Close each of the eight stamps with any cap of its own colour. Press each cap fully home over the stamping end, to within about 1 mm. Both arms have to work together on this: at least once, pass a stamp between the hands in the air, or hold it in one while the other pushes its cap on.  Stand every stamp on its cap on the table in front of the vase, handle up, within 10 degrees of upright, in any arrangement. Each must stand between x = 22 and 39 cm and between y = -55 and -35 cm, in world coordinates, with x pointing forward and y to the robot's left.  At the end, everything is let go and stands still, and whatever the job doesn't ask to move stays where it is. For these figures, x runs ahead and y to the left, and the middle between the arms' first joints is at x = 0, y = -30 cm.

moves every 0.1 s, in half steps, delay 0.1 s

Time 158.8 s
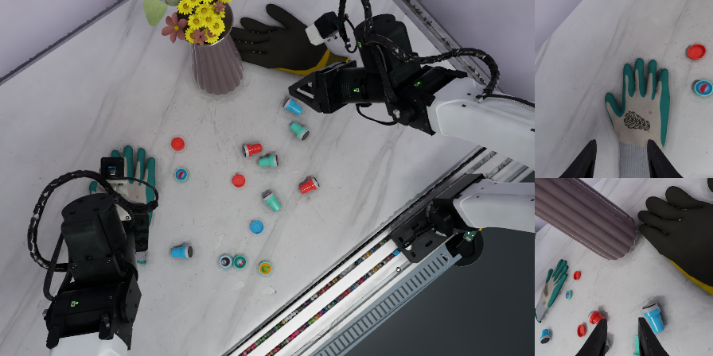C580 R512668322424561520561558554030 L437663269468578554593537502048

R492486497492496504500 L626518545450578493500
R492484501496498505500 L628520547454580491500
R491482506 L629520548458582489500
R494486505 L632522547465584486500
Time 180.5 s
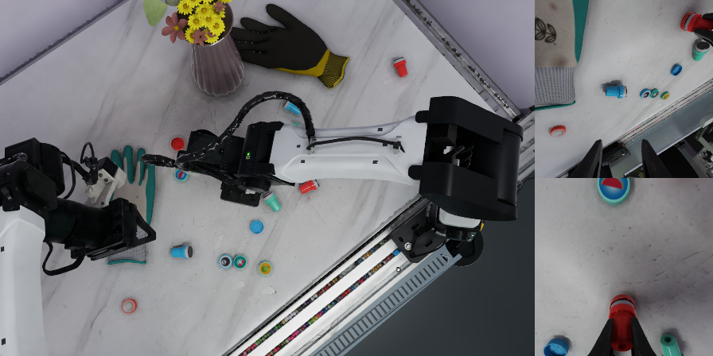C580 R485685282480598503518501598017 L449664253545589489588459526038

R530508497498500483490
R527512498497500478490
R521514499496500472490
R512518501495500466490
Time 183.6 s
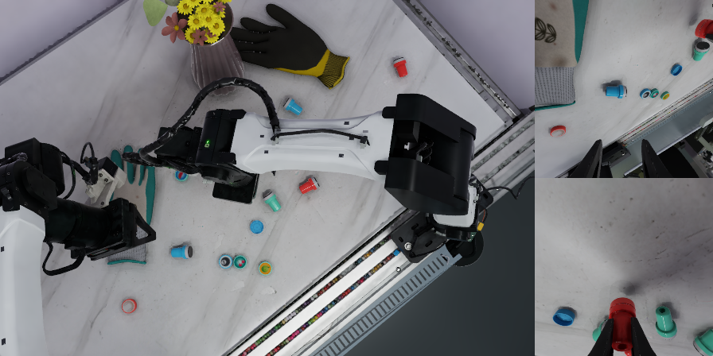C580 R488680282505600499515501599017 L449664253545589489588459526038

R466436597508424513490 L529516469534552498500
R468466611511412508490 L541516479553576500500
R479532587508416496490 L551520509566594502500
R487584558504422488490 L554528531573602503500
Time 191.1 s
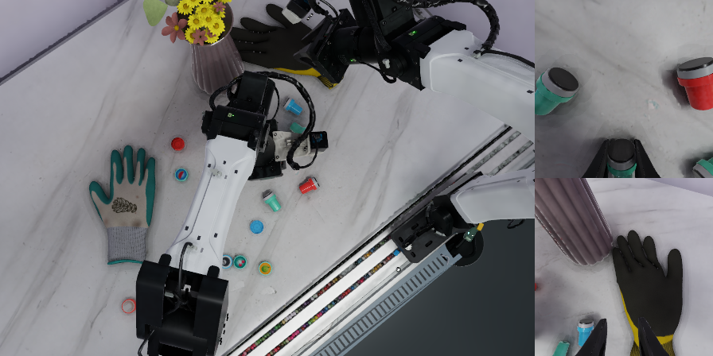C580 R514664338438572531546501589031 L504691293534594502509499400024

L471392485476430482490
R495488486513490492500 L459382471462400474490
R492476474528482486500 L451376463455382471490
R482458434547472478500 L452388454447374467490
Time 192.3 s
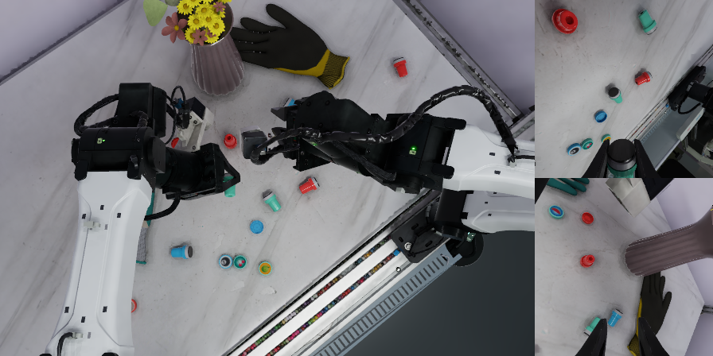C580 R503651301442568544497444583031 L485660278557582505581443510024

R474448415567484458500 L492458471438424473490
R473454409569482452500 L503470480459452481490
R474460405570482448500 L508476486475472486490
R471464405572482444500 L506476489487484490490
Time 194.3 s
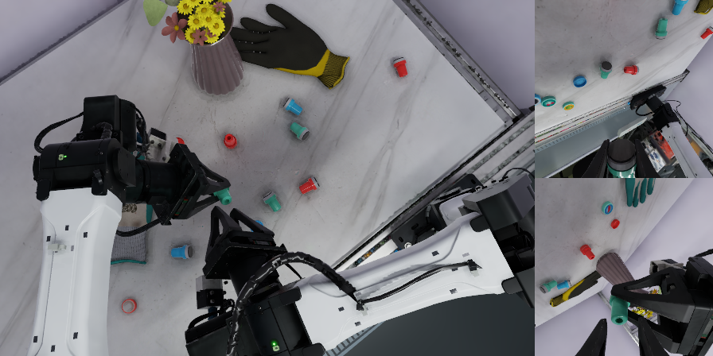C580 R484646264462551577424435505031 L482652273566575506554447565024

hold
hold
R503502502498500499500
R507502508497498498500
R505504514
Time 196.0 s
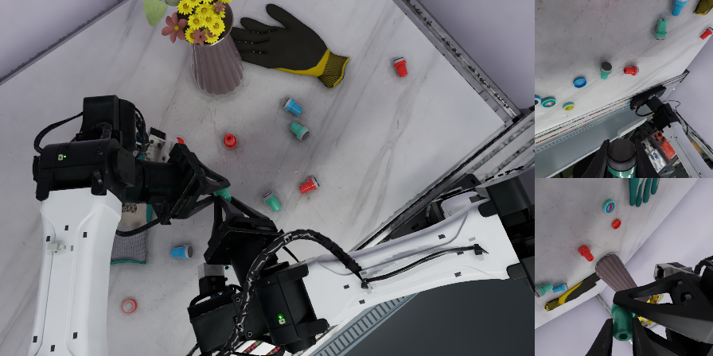C580 R483648268460552576423436503018 L482652273566575506554446565024

R500502500497500500492
R500502500497500500492
R500502500497500500492
hold
hold
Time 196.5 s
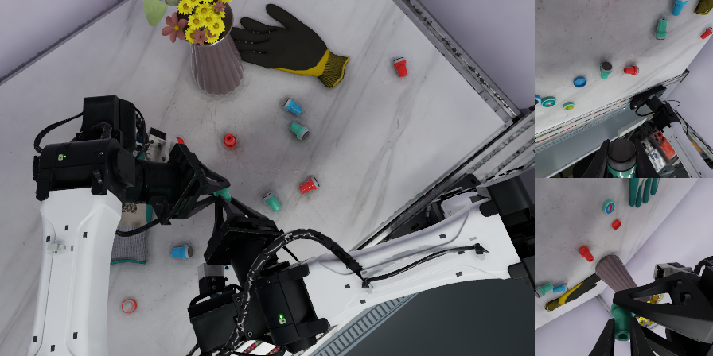C580 R483648268460552575423436503016 L482652273566575506554447565024

L502500501500500500515
L502500501500500500515
L502500501500500500512
hold
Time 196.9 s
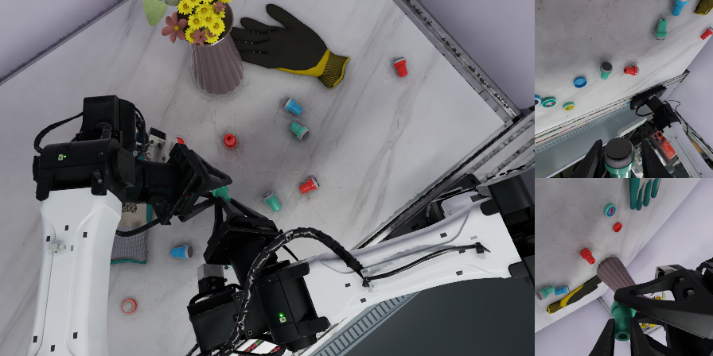C580 R483649268460554574423436505016 L482652273566575506554446565038

R502496501
R502496501
R509488492497502510490
R516478482490502523490
R527476491471502548490
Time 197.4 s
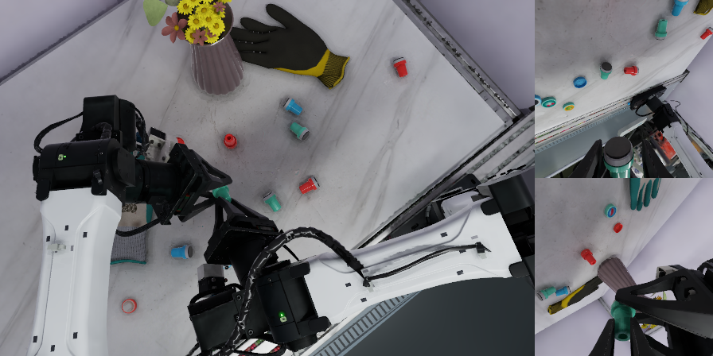C580 R484649268460554574424435506016 L482652273566575506554446565038

R530474497454500571490
R528482513435500586490 L483482500
R511480518422498594490 L464462498
R497484528406498597490 L470468457510524517500
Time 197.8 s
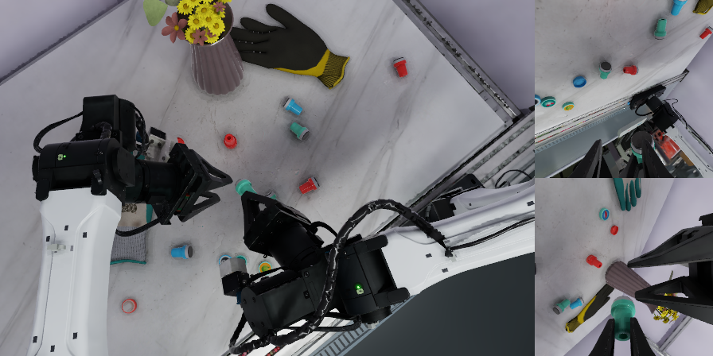C580 R494647271445554563445419522016 L482651273567574507554446565038

R486484525396492597490 L481488413519548534500
R481480518393486592490 L521528380525570549500
R479474511392480586490 L549538376537582558500
R476470502395474576490 L565552398548590559500
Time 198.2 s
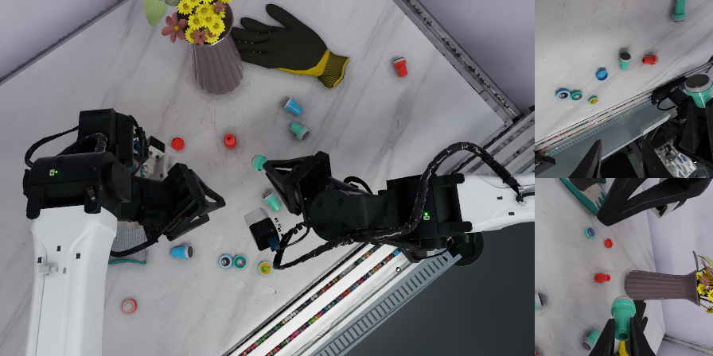C580 R500650282426552543483424562016 L481652261556583498573452548038

R480470497396470567490 L560566428554590558500
R482470491398466558490 L551582453558588556500
R486470489399462554490 L547590471561586556500
R485466476413462545490 L539600505560582553500
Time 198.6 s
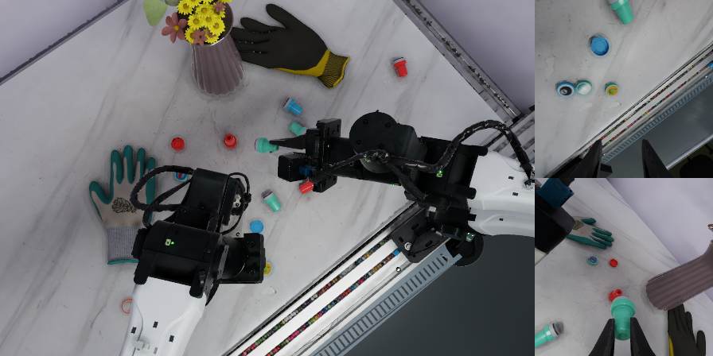C580 R502651291412543520502461592016 L495664243530595493595470497038

R483468467427462537490 L532602534560578550500
R481466458454466528490 L511584548542552534500
R484470465474474521490 L495574544521528526500
R489476474489482514490 L485544534511510516500
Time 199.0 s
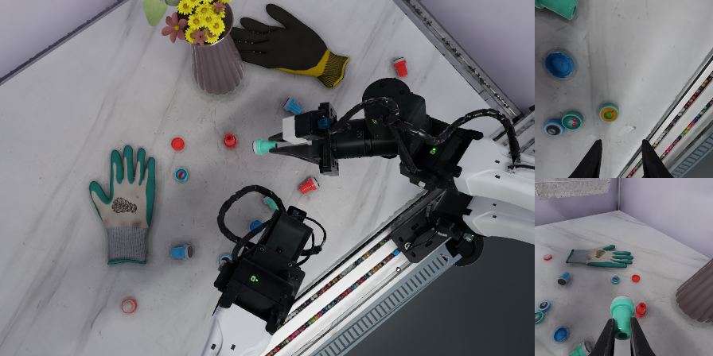C580 R501650290406533498496494600016 L501680240509599504590493456038

R492484484494488511490 L489522522508504509500
R493490490497492508490 L491504516508502506500
R493492492498492506490 L492502511506502505500
R492492497499494504490 L491502506504500505500
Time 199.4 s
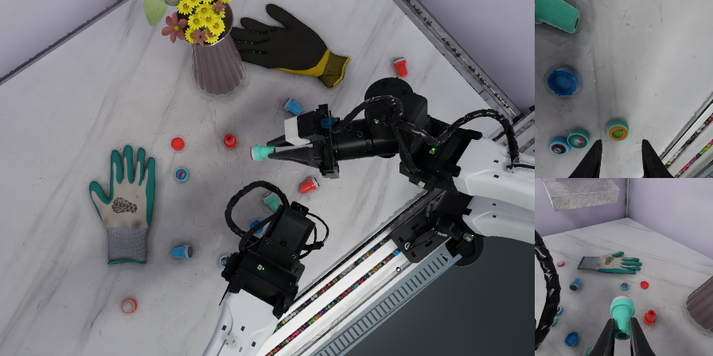C580 R501648288405529493492497600016 L501684243506600506589498454038

R496494499 L492502507
R497494500 L494502505
R499494502 L496502502
R499496502 L497502500
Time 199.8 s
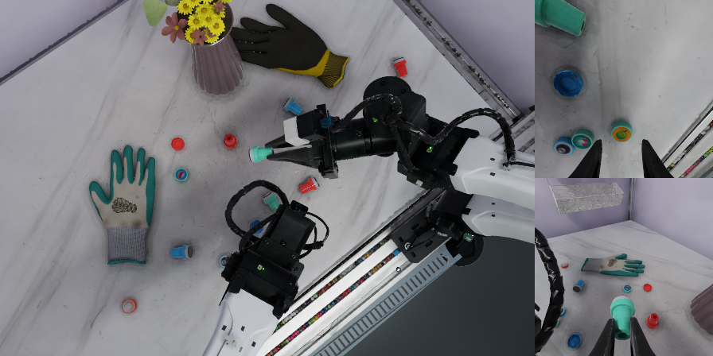C580 R500648287404528490489498599016 L500684244504600508588500453038

R499496502
R499496502
hold
hold
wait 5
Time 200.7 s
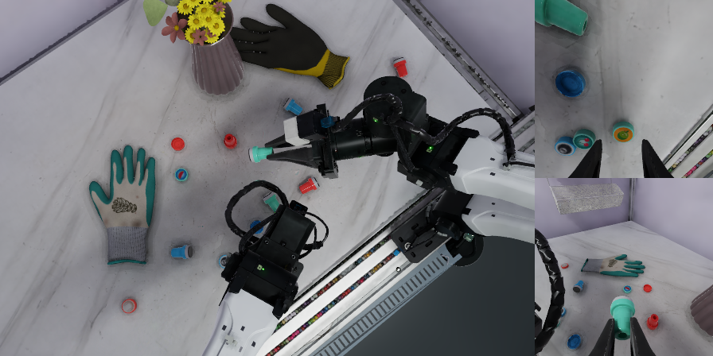C580 R500647287404527490489498599016 L500684244504600508589500453038

hold
hold
hold
hold
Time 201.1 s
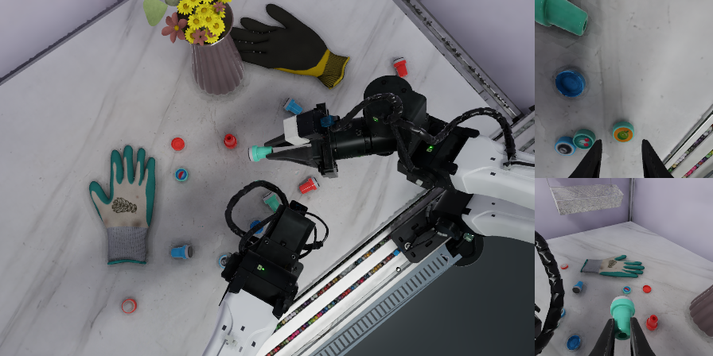C580 R500647288404527490489498599016 L500684244504600508589500453038

hold
hold
hold
L498522493493500502500
L495544486485500506500
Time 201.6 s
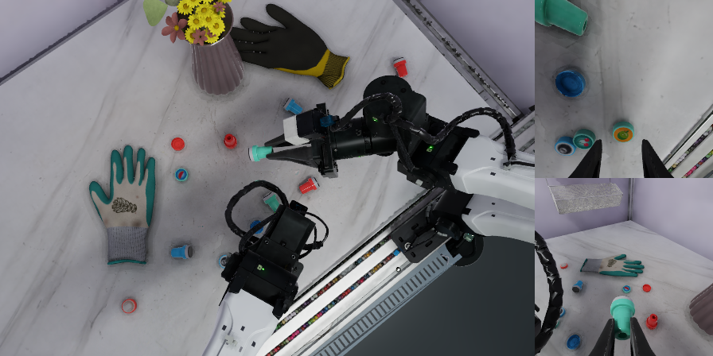C580 R500647288404528491490498599016 L500684244504600508589500453038

L495548484484500508500
L495540486488500506500
L498520493493500502500
L500510497
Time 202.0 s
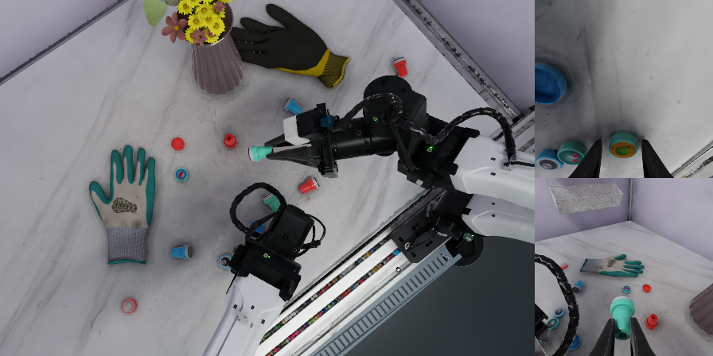C580 R500647288404528491490498599016 L498691241499600499589500453038

L501508498497500500500
L501506498
L501504498
L501504498
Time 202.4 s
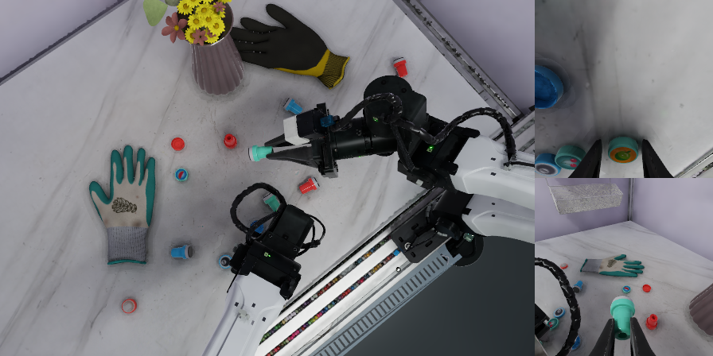C580 R500647288404528491490498599016 L498692241499600499589500453038

L501504498499500502475
L501504498499500502475
L500504500499500502486
L497504500500500503490
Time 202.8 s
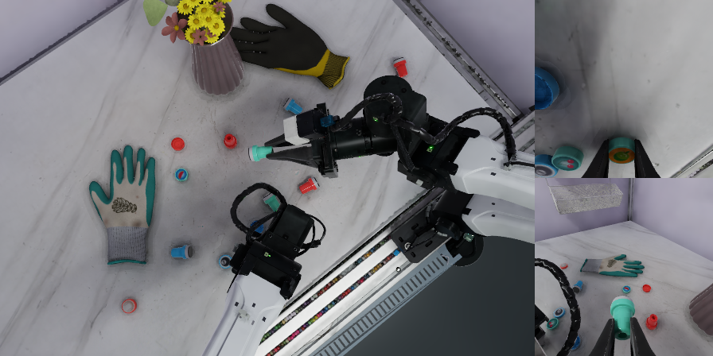C580 R500647288404528491490498599016 L499692241500600499588499453024

L499504502500500503490
L499504502499500502490
L497504500
L497504500
L497478498
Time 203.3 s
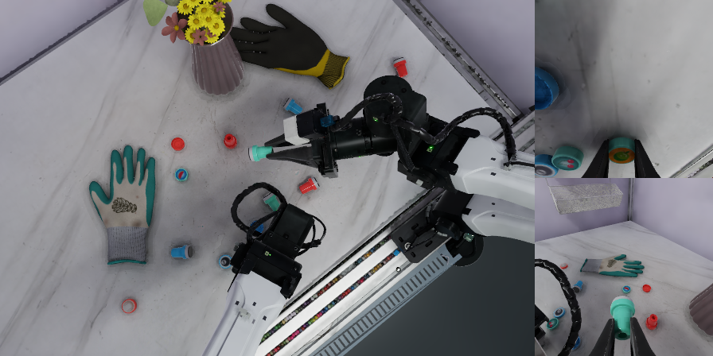C580 R500647288404528491490498599016 L499692241500600498589499453024

L497452498
L504428515510504477490
L513406532519506452490
L511384551532512431490
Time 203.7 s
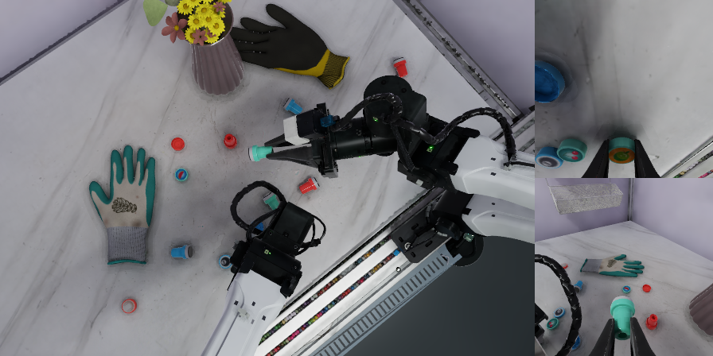C580 R500647288404528491490498599016 L498689241501600498589498454024

L512374560540518420490
R501498488499492504490 L512374560550526420490
R503494477496482509490 L514376558559534422490
R505488446494466518490 L510368553570538428490
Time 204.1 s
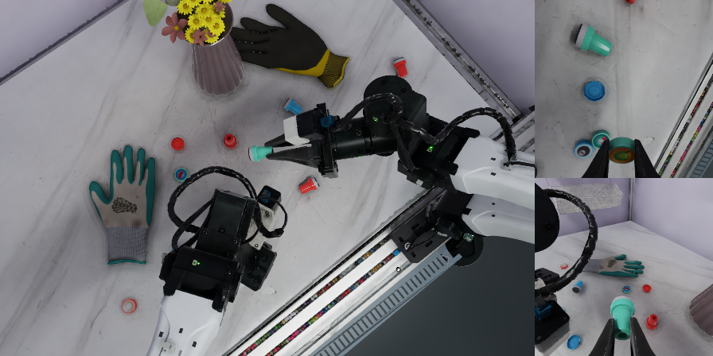C580 R500647287404527490489498599016 L494675250533594513584477451024

R510484420490454523490 L506356555580542430490
R516488399488444526490 L500342550592544439490
R518490390485440526490 L495334544601546443490
R515494411486448522490 L503340530609548452490
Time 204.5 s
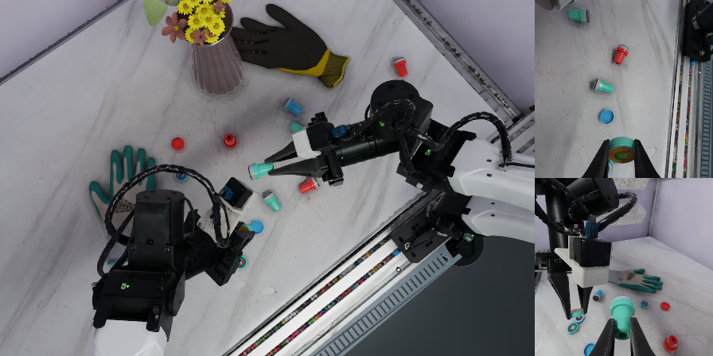C580 R501643279405515471471498596016 L490661258560573533570472435024

R516494436490460517490 L511348518619550459490
R514494465493476512490 L535384514595542471490
R514500475495486506490 L551412516573532480490
R512508481494490501490 L544428515551522489490
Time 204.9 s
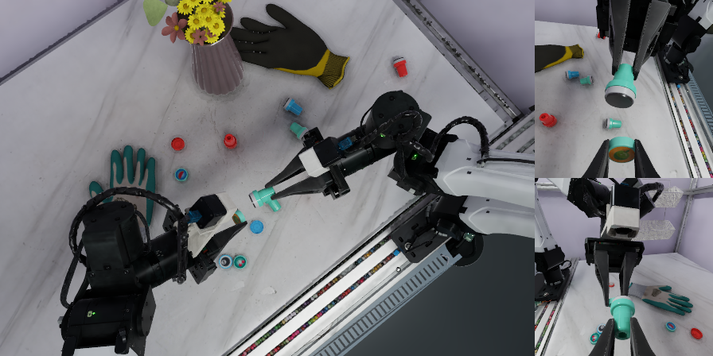C580 R501640271411505455455497589016 L489650262576545547556490418024

R510518487495494496490 L532442507537516491490
R508522489494496495490 L517450500526510492490
R507524490493496492490 L512458497519510492490
R506520492495496494490 L510462493515508494490
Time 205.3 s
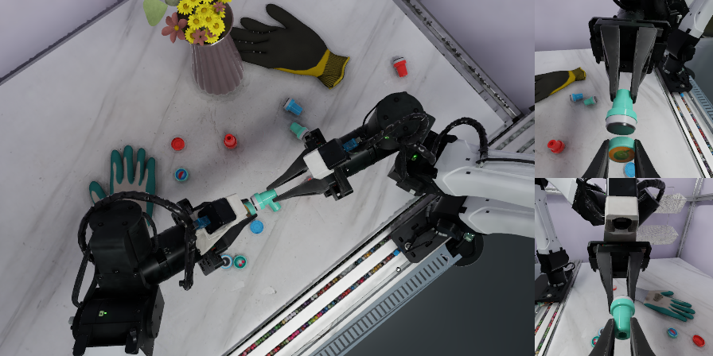C580 R502639270412503453453495588016 L492646264579538549552500415024

R504512495496498495490 L512462491515508494490
R502508497 L509466492514508495490
R501506498 L506472492511506496490
R501504498 L504476495510504497490
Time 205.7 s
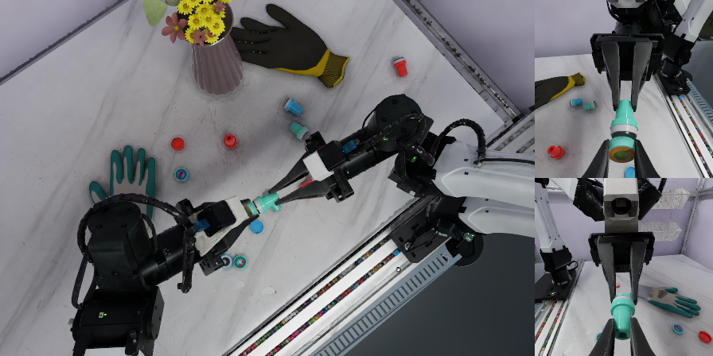C580 R502642269412504452452498588016 L493644264581535548551502414024

L504484498506502499490
L501494498
hold
L499506502
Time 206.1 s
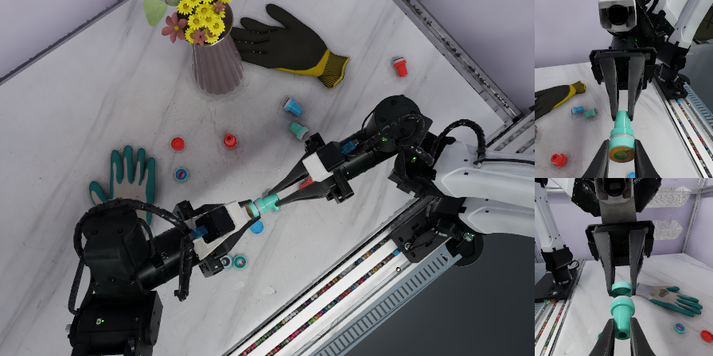C580 R502642269413504451451499587016 L494641264582532548549505413024

L499506502
L499506502
L499504502
L499504502
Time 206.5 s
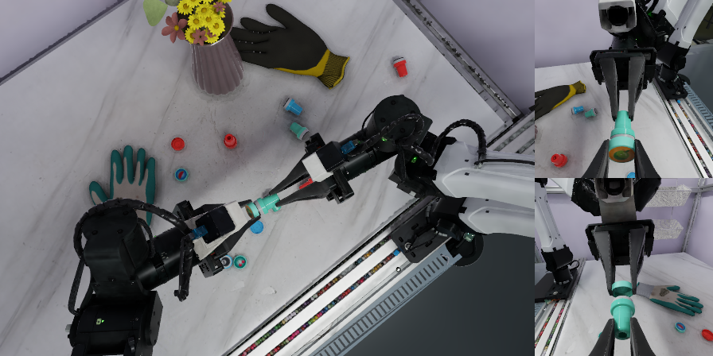C580 R503642269413505451451500587016 L494641264582532548549505413024

L499504502
L499504502
L499504502
hold
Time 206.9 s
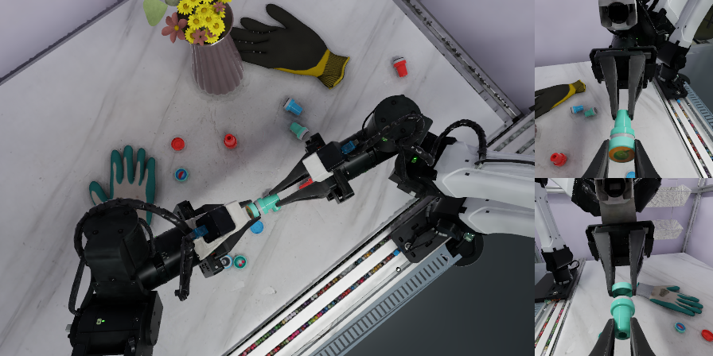C580 R503642269413504451451500587016 L494641264582532548549505413024

hold
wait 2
L498502499
L495502496499500502490
L500504500
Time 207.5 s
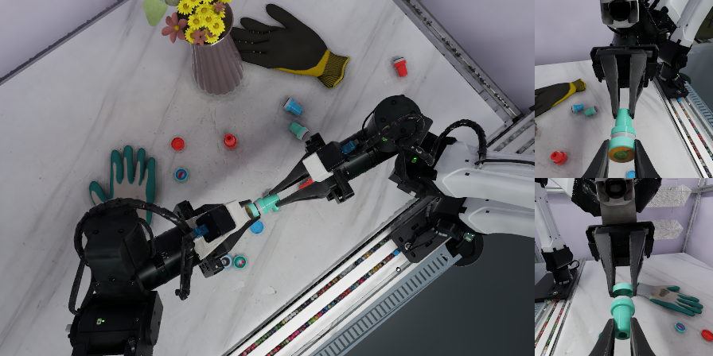C580 R503642269413504451451500587016 L494642264581533548550504413024

L508506503
L511504508
L514504511
L507506510
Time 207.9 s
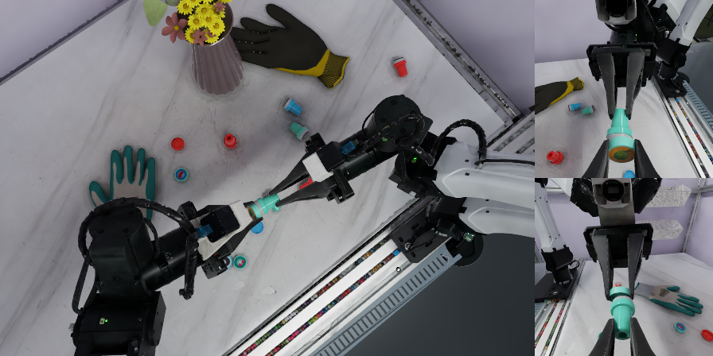C580 R503642269413505451451500587016 L495642263581534548549503413024

L503508510
L500514507
L499520504
L499524504506502492490
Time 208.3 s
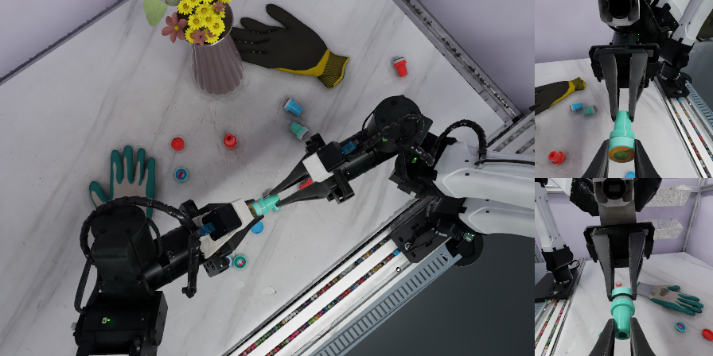C580 R503642269413505451451500587016 L495643264580534549550504414024

L500524503509504484490
L505516504516504472490
R497494500 L508508506521506463490
R497490500504500505490 L512500507524506455490
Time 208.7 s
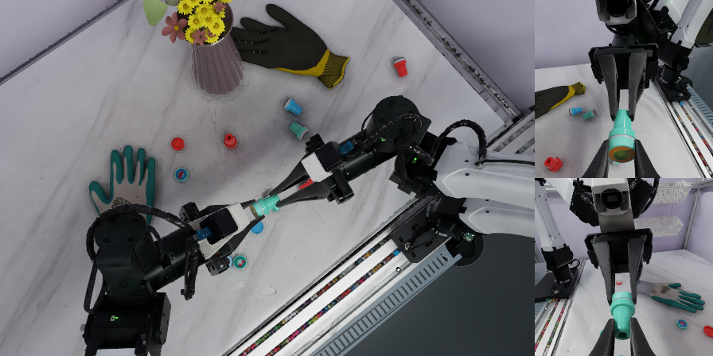C580 R503644269413506452452502588016 L495645264583525550550505414024

R497486500504500508490 L514490508526506452490
R498484499504498508490 L515484506519504464490
R498482496506496509490 L513478502514502478490
R498482496506496509490 L511478498508502489490
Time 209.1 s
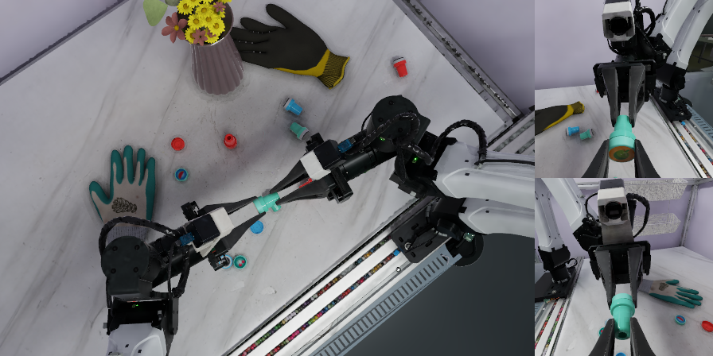C580 R503644270412506453453503588016 L496646266587503550550504413024

R498488493504496505490 L511486498504502495490
R498496493 L511496498
R498500493 L511500498
R498500493 L511500498
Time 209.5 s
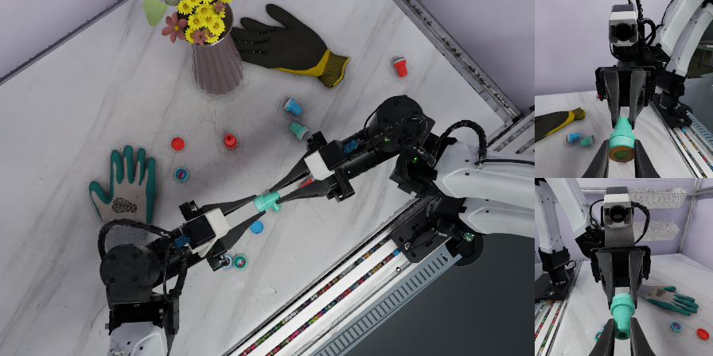C580 R503642270412504453453498588016 L496644266586500550550503414024

R496500495 L511500498
R498500496 L511500498
R498500496 L511500498
R498500496 L511500498
R498500496 L511500498
R498500496 L511500498
R498502496 L511502498
R498502496 L511502498
R498502496 L511502498503502500514
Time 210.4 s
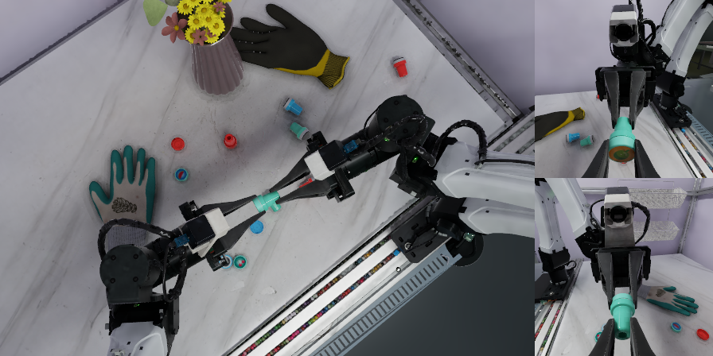C580 R503642270412504453453498588016 L496644266586500550550503414024

R498502496 L511502498503502500514
R498502496 L508502499503502500511
R499508504 L492502504
R500510507496502495490 L484502505
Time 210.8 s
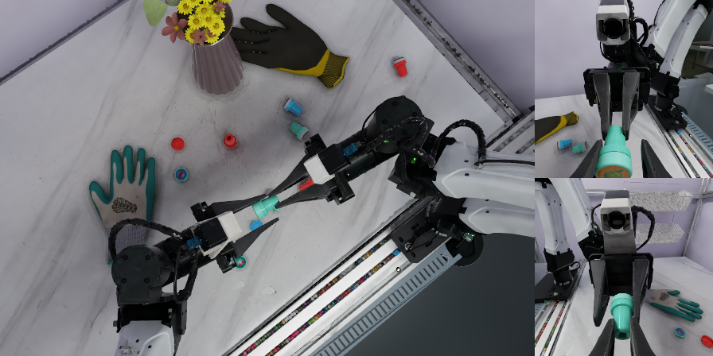C580 R502641268413503450450497587016 L500644265588499547547504412037

R500510507496504495490 L486502505
R501510506 L472504494496496499500
R500508503 L459504481491496498500
R500506503 L457514480460486493500
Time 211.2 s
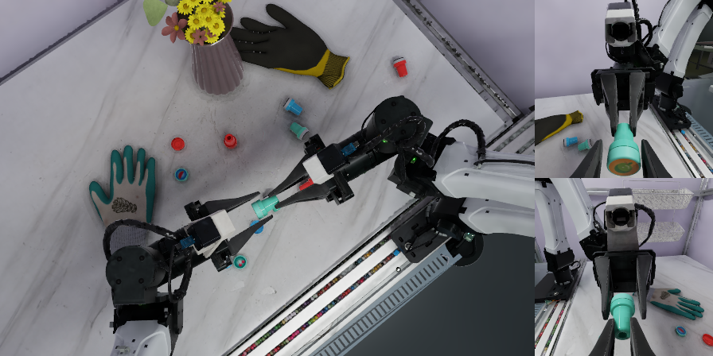C580 R502641268413504450450498587016 L498643266587499549549505413037

R500504503 L470516480432480486500
R511502508496502495490 L483524490412470484500
R520500517494506491490 L488544499395464483500
R517502538487516478490 L493566510384456487500
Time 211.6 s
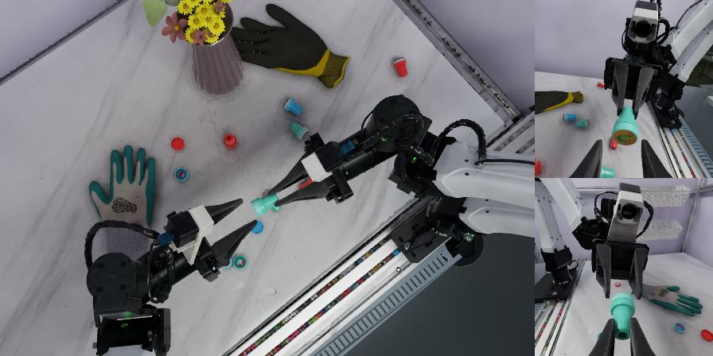C580 R503642269412505453453501588016 L491645263581508558558479421037

R510506550481522463490 L498570513379452491500
R482530570475532441490 L501568508382448501500
R462554584471542425490 L498568503382444506500
R454588583472548411490 L494568501388442515500
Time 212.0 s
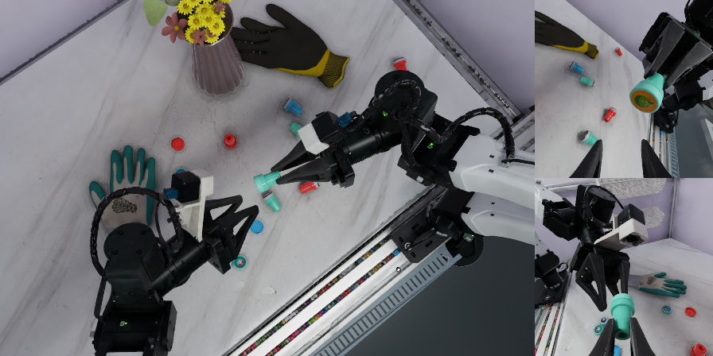C580 R502640278408516463465514593016 L492652267569538562570443458037

R458610579477550402490 L492576497390440522500
R474616563486546399490 L490582490393440532500
R488610556495542398490 L488580483398442538500
R505604549502538398490 L484558475419452537500
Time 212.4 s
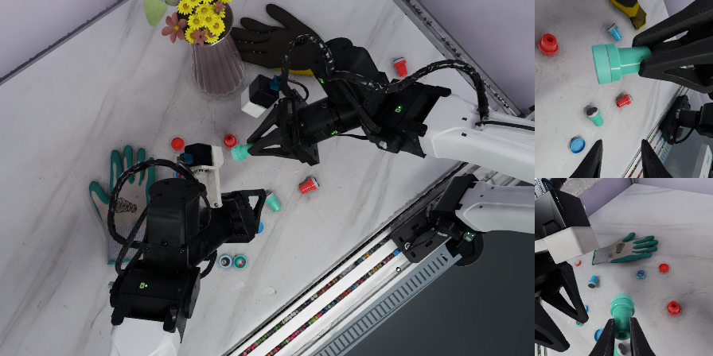C580 R492652291417552480497533594016 L494659272549572550580441507037

R516598545507536398490 L479540469436460534500
R528592539512530398490 L476526462458474526500
R535584534515526398490 L480514467472484517500
R538586526517520402490 L486508472484492511500
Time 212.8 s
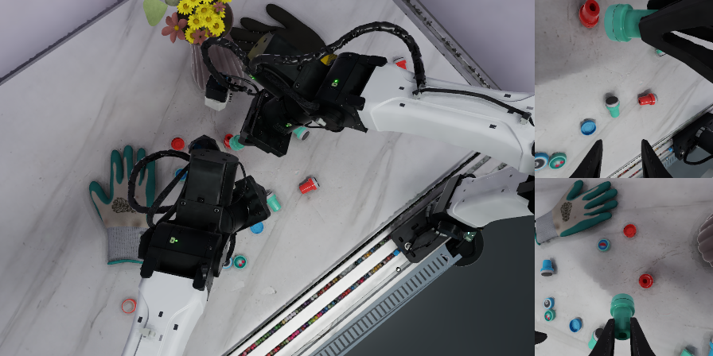C580 R489664298448585492525524594016 L493665271530589535583457535037

R541590516515514404490 L493502480490496507500
R545590507510510424490 L498498486494500505500
R546582499502506444490 L500496487495500504500
R543550500501506466490 L502494491
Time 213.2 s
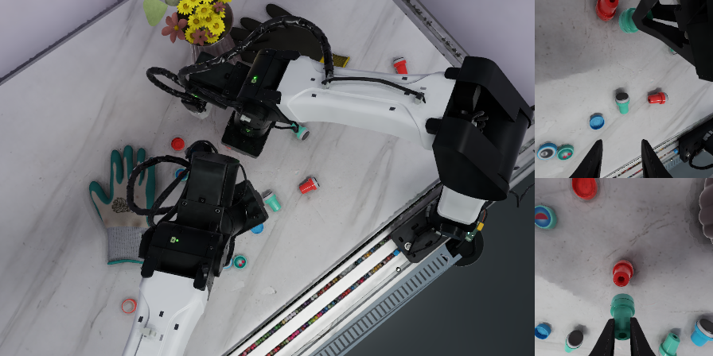C580 R489677301486599499535506594016 L492666269527591532584462539037

R526522499500504480490 L504494495
R513504500500502490490 L501494498
R508502499499502494490 L500496500
R510512497499502492490
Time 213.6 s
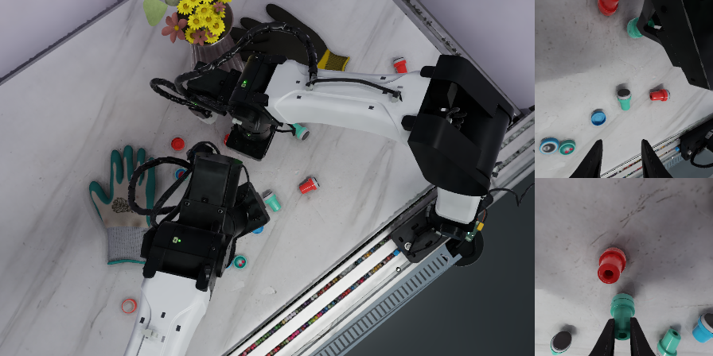C580 R492681301494600500536503593016 L492666268526592530584463540037

R510522497498502489490
R510528497497502488490
R508530499497502488490
R507522498497502490515
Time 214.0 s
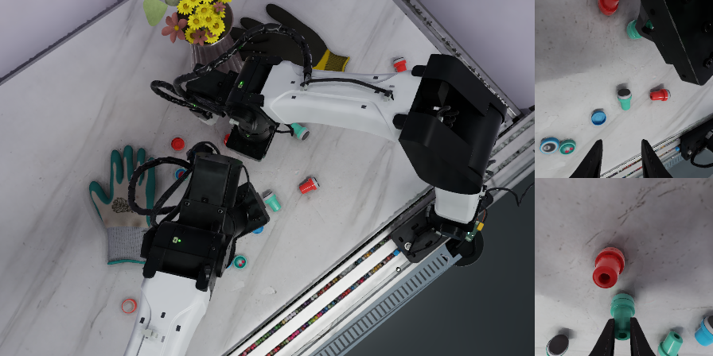C580 R493683301497600499537502593016 L492666268526592530584463540037

R507518498498500493515
R507514498499500494513
R504506498
R504480498
